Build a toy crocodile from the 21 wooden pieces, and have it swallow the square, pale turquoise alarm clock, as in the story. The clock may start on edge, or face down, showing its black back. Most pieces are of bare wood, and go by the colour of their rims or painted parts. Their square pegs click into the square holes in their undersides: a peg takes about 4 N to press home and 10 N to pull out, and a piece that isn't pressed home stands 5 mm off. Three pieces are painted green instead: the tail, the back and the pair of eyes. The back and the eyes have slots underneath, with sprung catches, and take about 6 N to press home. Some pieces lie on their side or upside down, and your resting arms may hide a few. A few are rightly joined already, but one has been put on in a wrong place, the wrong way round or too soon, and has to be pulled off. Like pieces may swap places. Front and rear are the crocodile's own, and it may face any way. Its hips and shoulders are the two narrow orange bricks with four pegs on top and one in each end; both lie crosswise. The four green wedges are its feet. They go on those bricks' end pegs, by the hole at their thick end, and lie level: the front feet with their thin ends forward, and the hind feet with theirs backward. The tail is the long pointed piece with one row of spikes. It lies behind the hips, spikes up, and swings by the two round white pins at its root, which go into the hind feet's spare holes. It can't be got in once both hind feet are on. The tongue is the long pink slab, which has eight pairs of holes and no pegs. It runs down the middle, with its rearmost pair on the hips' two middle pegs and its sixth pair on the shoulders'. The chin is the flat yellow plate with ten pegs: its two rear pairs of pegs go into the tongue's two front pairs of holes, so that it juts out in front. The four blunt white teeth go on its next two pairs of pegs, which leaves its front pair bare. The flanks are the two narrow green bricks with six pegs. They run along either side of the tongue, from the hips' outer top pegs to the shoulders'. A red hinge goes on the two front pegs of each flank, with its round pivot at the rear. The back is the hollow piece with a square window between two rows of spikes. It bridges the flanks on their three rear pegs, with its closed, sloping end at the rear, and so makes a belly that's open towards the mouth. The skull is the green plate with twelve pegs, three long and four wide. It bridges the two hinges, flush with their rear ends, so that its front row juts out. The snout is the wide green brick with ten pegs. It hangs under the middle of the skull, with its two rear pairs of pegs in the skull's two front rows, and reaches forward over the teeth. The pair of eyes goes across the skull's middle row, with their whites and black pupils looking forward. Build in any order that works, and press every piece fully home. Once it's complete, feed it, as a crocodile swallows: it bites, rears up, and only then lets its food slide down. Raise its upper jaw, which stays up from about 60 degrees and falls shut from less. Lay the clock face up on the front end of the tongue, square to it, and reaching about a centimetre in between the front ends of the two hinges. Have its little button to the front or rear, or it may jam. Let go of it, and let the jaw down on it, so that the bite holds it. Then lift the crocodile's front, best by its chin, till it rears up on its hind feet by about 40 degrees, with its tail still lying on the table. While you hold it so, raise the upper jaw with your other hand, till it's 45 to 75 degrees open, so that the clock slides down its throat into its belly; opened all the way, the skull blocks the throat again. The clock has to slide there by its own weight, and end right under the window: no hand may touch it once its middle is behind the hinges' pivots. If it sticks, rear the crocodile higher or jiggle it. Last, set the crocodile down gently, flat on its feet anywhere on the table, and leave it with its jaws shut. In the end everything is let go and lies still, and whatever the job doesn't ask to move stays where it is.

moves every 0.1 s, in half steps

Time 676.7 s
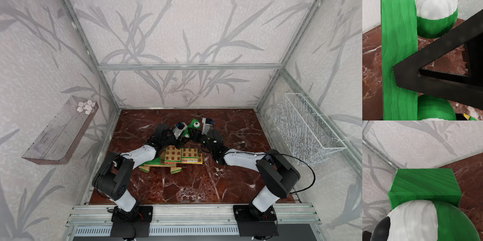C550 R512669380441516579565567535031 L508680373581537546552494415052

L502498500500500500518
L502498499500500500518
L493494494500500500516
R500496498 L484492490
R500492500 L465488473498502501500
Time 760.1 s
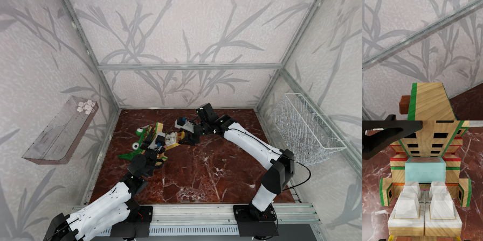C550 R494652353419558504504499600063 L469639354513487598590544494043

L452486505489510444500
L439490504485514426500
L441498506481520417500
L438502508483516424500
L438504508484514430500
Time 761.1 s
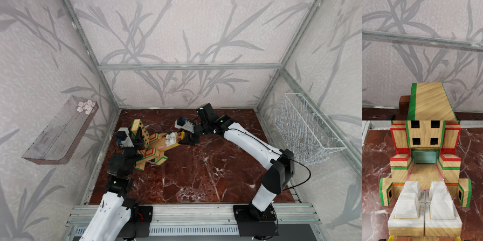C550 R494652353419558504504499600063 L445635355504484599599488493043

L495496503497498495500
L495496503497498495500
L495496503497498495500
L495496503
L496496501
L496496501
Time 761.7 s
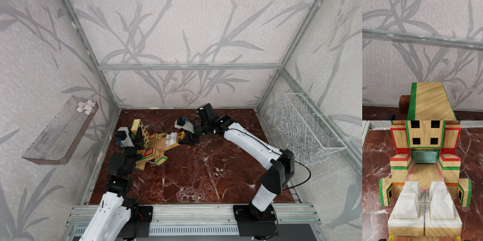C550 R494652353419558504504499600063 L445635355504485599599487494043

L496496501
L496496501
L498496501
L498496500
L498496500
L496496499
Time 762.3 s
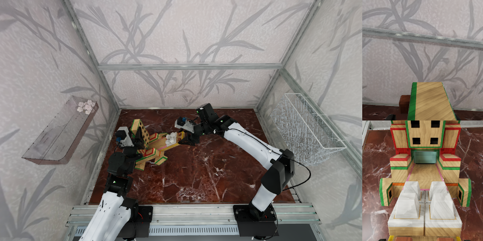C550 R494652353419558504504499600063 L445635355504486599599486494043

L496496499
L498496500
L499496498
L500494498503492515500
L500490498505484532500
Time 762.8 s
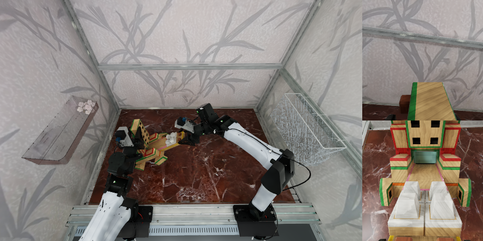C550 R494652353419558504504499600063 L444635355503486599599486495043

L526488496506480553500
L545486494507478572500
L563492495508480584500
L569496494510480587500
L571506495510484587500
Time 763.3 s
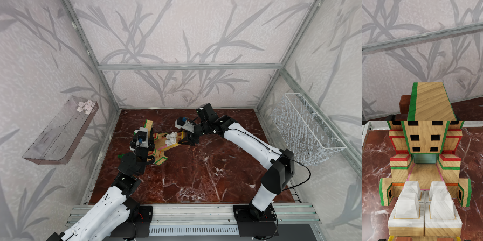C550 R494652353419558504505500600063 L460636355508486599597523495043

L572512493510486585500
L568522492512488577500
L567534494509492574500
L552536496507496555500
L542536498503502540500
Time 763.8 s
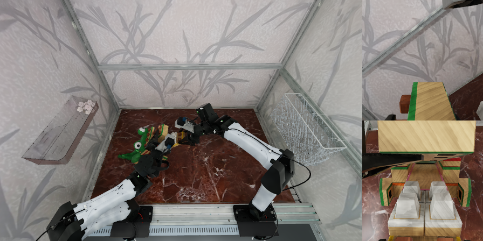C550 R494652353419558504505500600063 L476644355513490599579561496043

L523522497503502523500
L513516499503502515500
L507512498502502511514
L507510498502502511515
L507510498502502511510
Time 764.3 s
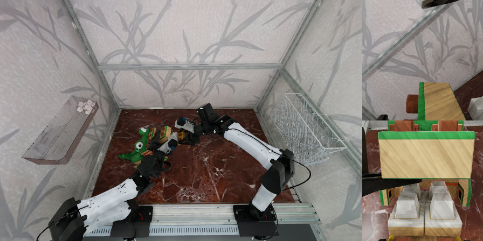C550 R495652353419558504505500600063 L477645355513491599577564496056

L505508497502502511500
L505510497502502511500
L505508497500502508500
L501506488
L499504479
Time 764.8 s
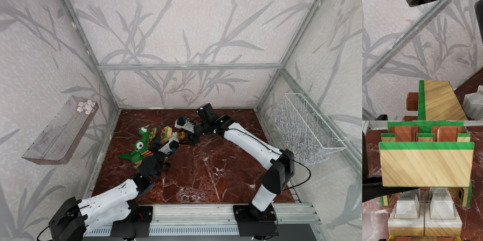C550 R495652353419558504505500600063 L478646354515491599574567495056

L491504461
L484504449
L475502461496492499500
L467502482493488502500
L471506501491486504500
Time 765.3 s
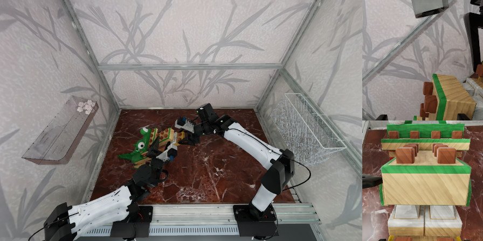C550 R495652353419558504505500600063 L477645346518489598575566494056

L482510506492490506500
L488506505493492504500
L489500503496494501500
L489498503496494499500
L491494504499494498500
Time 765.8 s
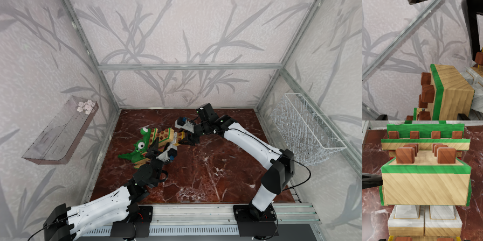C550 R495652353419558504505500600063 L476647346516493599572569494056

L491492504
L493490502
L495494503
L498498501
hold
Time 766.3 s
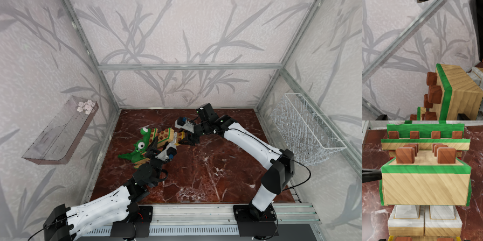C550 R495652353419558504505500600063 L475646346513493599574568495056

hold
R500500502503498505500 L484496498491496502500
R501500502504496507500 L468492494485492503500
R513514505508496510500 L450500492473486508500
R522526503509494513500 L441522490464484514500
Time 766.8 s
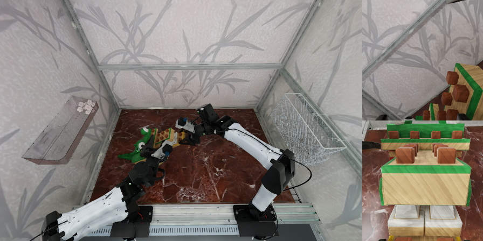C550 R496654354418557504504500600063 L470641345509497599576565495056

R533542502511494515500 L439548489454482522500
R540550504511494515500 L436564484449482525500
R544556505511494515500 L431568479443482523500
R542558504512494517500 L422566473442480519500
R538560503512496517500 L412556462432476516500
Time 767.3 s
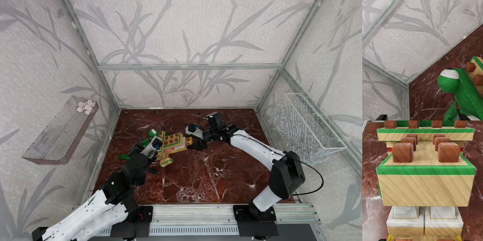C550 R506667354415552503504500600063 L455643342495523597573568488056

R536562503515496516500 L410552454421472514500
R533560502515496516500 L421542460422470500507
R530558503515496516500 L430540465426468484507
R525556506516496518500 L435538470441466465507
R523556508516496520500 L442526476454464452500
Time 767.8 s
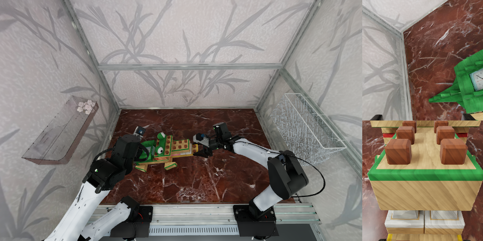C550 R515683353413549504505500600063 L438642339476557578583554486065

R518560509516494520500 L442524478466460444500
R518564511518494521500 L445522482475460441500
R514562510516496520500 L444542486475456442500
R513560507514496518500 L444558493472456446500
R509550506510496517500 L445586499474456446500
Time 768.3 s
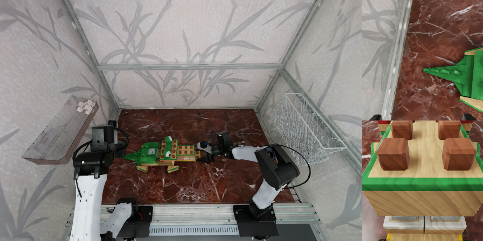C550 R520701353411545504505500600063 L420646336470575558595524518065

R507544504509496514500 L441608504478456447500
R505534503507498514500 L443622498481456450500
R504528499505498514500 L445624497483458453500
R504520499505498512500 L458598496486468466500
R505516497503498511500 L468578494488476474500
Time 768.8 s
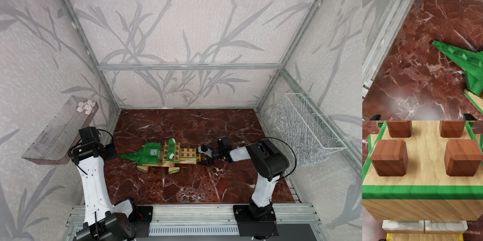C550 R521709353410543504505500600063 L406667334477591535588504548065

R505512495500498508500 L488546497493490486500
R506518493499500506500 L500528500498498491500
R508518492 L507518504499502494500
R508518492 L508518502497504495500
R508518492 L508518500497502495500
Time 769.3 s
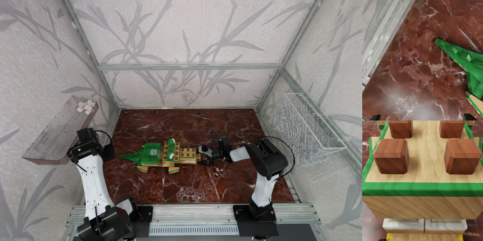C550 R521709353409540504504499600063 L404669333478592534586502551065

R506518491 L508518500497504495500
R506518491 L506516499
R506518491 L506510501
R506516491 L501506502
R506516491
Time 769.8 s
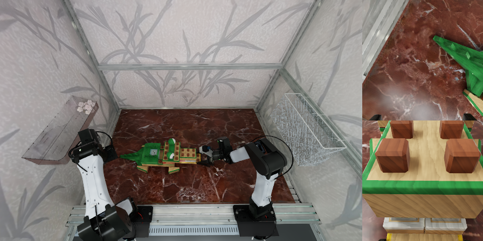C550 R521710353408538504504499600063 L405671333480592533586500551065

R506516493
R506516493
R506514493
R506514491
R504514493
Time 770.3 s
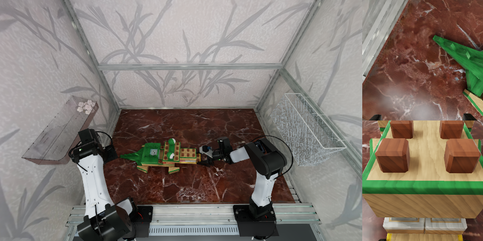C550 R521710353407538504504499600063 L405671334480592533587500550065

R504514493
R506514493
R504512493
R504512493
R504512493
R504512493
R504512493
R504512493
R504512493
R503506497499500498526
R500500500500500500526
R502484500493500504516
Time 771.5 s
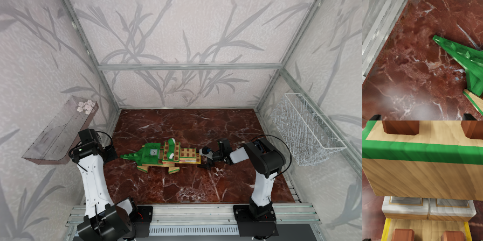C550 R522714353410542506503492600088 L405671334480592533587500550065

R499458504489500510500
R510438494481500510500
R516422485477500509500
R527400476473498510500
R531388466469494511500
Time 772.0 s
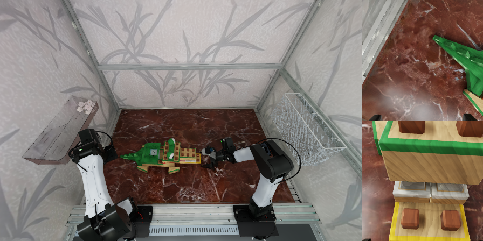C550 R528710351411546506504494600088 L405671334480592533587500550065

R535374465470494513500
R537362466471494518500
R538354472476496521500
R535350482480498522500
R523366497487500521500
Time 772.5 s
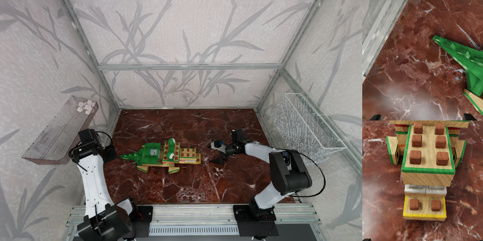C550 R538693352412547505503494600088 L405671334480592533587500550065

R511380507492502523500
R498408500490502522500
R490422491489502522500
R486428490486502523500
R485428492486502523500
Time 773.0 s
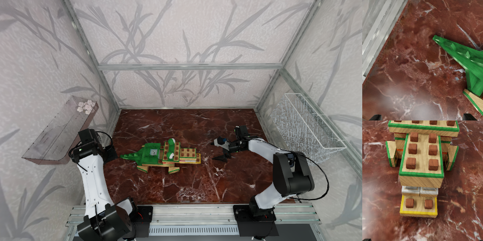C550 R541688353412547506502493600088 L405671334480592533587500550065

R485428494488502524500
R485428494489502522500
R486434497489504522500
R489452495486504517500
R491476494482504514500
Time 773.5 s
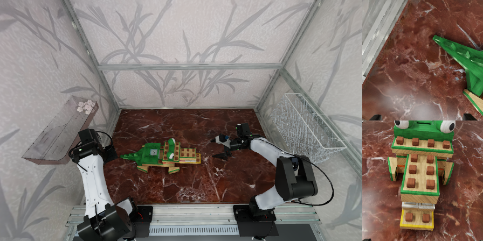C550 R540680353409540506503492600088 L405671334480592533587500550065

R495492497484504508500
R497498497486502505500
R498502500491502502500
hold
R501506502
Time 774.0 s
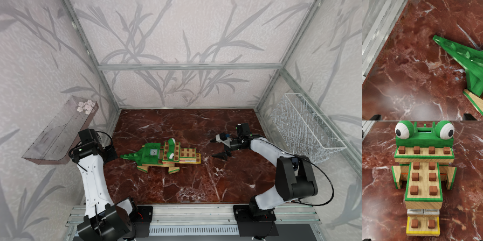C550 R539679352407537504504499600088 L405671334480592533587500550065

R501506502
R501506502
R501506502
R501506502
R501504502
hold
